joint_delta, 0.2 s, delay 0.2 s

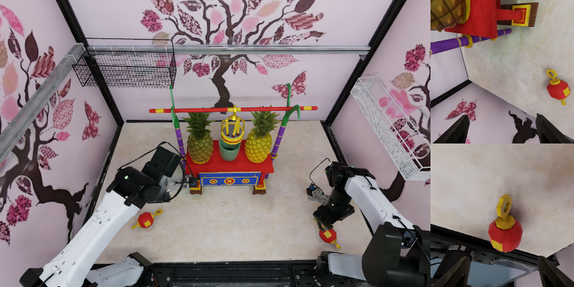R joints -9 76 52 -77 6 -37, 155 -350 96, -20 -9 -98, 48 -88 -2, 77. L joints -32 65 75 -72 -24 62, 244 234 253, 58 12 -80, -81 0 -59, 76. Camera -118 65 880, 63 -1 -77, -1 -100 0

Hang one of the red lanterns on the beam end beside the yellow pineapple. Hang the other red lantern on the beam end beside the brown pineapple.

R497504487504515488501 L605563471408568490505
